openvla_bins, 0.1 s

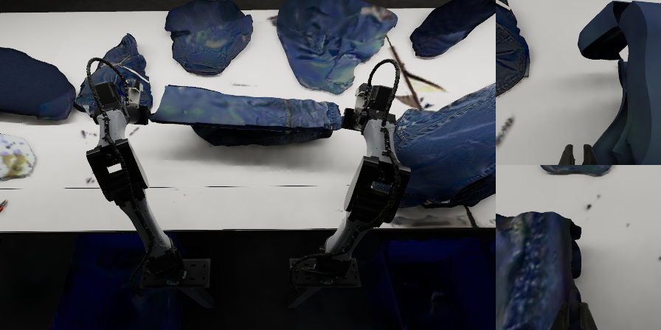R 343 -157 991, -7 -21 98, 98 16 10, 10. L -365 -188 1048, 23 -23 95, 97 10 -21, 10. Camera 952, -1 -52 -85

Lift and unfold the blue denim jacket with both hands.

128 128 128 128 128 128 14 128 126 127 129 128 129 14
